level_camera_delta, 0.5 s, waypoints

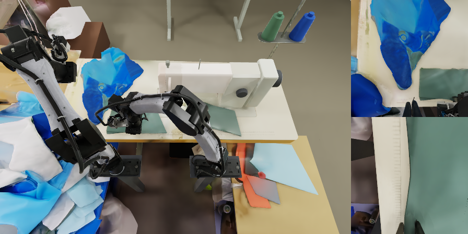R -186 818 363, -14 99 -1, -2 1 100, 10. L -370 533 452, 1 85 52, 100 -1 0, 0. Camera 1077, 1 88 47, 100 -1 0

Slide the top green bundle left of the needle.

R497498501501500501490 L500500500
